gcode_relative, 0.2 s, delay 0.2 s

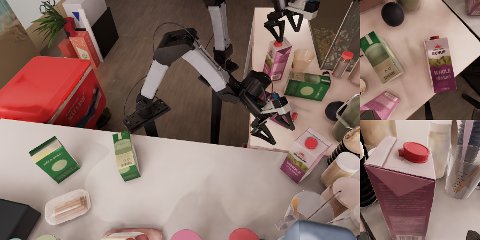R 485 34 144, 96 -4 -27, -3 -100 3, 92. L 279 268 320, 49 0 -87, 0 -100 0, 92. Camera 667 -466 781, -54 34 -77, 61 79 -8

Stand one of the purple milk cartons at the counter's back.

T1 G91 G1 X2.8 Y5.1 Z0.7 A0.4 B-2.2 C-0.2 S92.2
